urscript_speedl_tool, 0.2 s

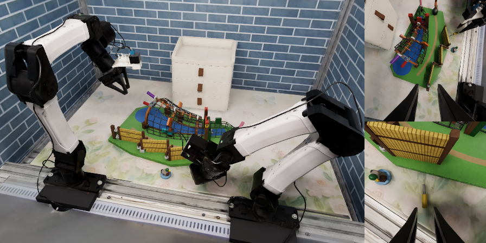R 64 666 559, -18 86 47, 93 0 36, 29. L -201 455 774, 49 87 -3, -4 -1 -100, 37. Camera 704, 0 62 79, 100 0 0

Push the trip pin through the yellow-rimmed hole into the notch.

speedl(in_tool([0.001, 0.000, 0.043, -0.01, 0.00, -0.02]), a=5) # right
rq_move(173) # right
speedl(in_tool([0.000, 0.000, 0.000, 0.00, 0.00, 0.00]), a=5) # left
rq_move(152) # left
